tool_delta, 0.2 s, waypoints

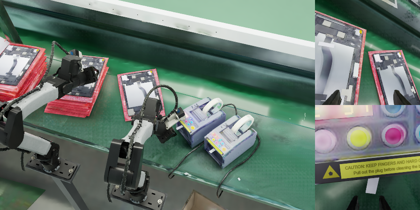R 45 1124 674, 55 78 29, 48 0 -88, 26. L -303 1018 903, 27 59 76, 93 -37 -4, 65. Camera 1203, -1 81 59, 100 1 0

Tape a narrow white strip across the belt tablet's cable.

R503500499486501517499 L500500500500500500501
